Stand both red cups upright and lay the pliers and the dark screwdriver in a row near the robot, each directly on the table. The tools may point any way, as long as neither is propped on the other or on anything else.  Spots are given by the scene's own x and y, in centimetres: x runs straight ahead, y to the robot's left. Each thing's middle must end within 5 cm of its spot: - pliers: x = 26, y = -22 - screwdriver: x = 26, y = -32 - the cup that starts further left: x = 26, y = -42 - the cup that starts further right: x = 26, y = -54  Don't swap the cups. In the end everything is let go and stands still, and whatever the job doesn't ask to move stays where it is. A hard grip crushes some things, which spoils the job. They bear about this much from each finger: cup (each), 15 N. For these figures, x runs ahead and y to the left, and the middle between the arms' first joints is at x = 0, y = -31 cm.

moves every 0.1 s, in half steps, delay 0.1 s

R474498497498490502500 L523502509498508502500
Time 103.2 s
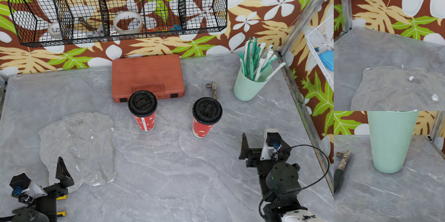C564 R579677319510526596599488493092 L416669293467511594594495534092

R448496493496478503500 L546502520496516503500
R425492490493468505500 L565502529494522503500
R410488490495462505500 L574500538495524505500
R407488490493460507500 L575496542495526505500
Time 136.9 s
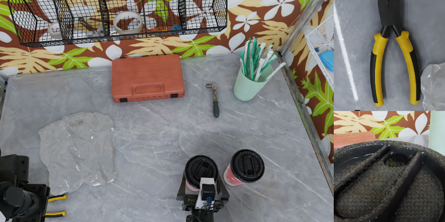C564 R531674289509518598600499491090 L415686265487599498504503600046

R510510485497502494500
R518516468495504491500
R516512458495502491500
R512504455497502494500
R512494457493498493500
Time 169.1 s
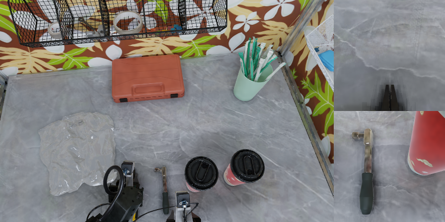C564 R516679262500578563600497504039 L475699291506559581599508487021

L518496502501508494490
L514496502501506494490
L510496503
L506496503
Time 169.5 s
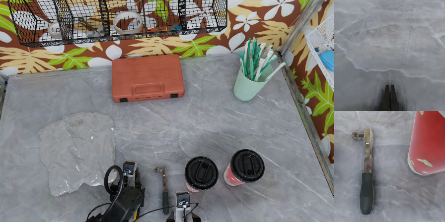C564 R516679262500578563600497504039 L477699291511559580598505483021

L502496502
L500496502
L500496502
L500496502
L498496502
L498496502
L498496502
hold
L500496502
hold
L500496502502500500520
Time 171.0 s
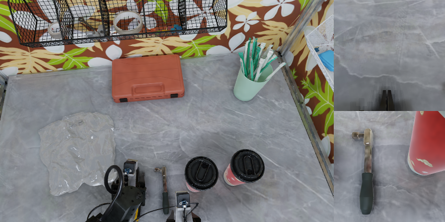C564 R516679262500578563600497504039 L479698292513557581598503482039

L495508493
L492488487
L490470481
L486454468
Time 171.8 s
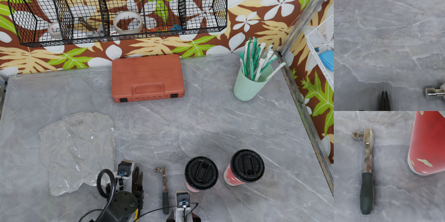C564 R516679262500578563600497504039 L478683289515552584598502482039

L468520448485498510540
L473526458485496508533
L477528463487498508513
L480522465489498507507
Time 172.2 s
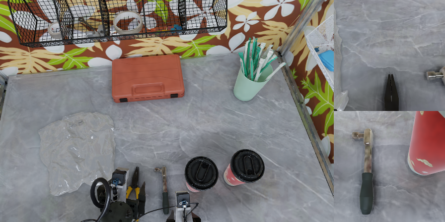C564 R516679262500578563600497504039 L475681283514554583598503482087

L480518467491498505500
L483518472491498505500
L485520476491498505500
L486524480491498505500
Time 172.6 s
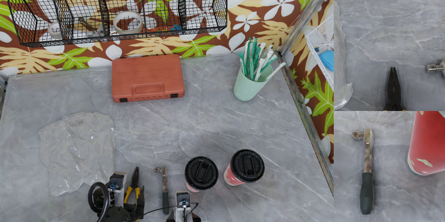C564 R516679262500578563600497504039 L474680280513555583598504482090

L488524484491498505500
L490522485492498503500
L490522485494498503500
L492520487494498503500
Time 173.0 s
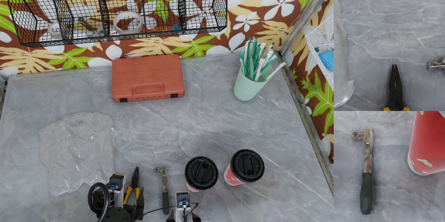C564 R516679262500578563600497504039 L474681280513556582598504482090

L493518489494498503500
L495510493
L497506496
L498504498
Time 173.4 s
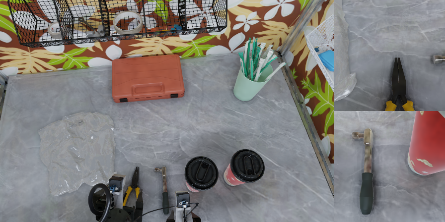C564 R516679262500578563600497504039 L473683278511558581598505483090

hold
hold
hold
hold
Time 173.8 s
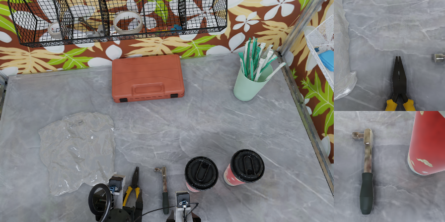C564 R516679262500578563600497504039 L473683278511558580598505483090

hold
hold
hold
hold
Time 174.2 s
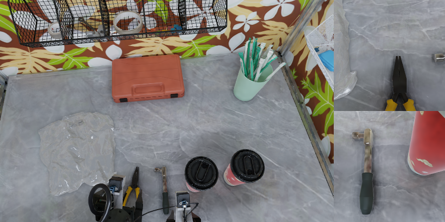C564 R516679262500578563600497504039 L473683278511558580598505483090

hold
hold
hold
hold
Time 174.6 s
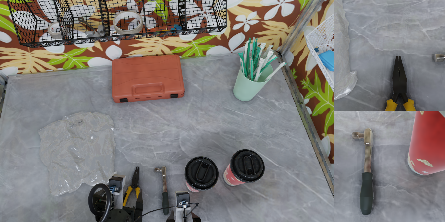C564 R516679262500578563600497504039 L473683278511558580598505483090

done
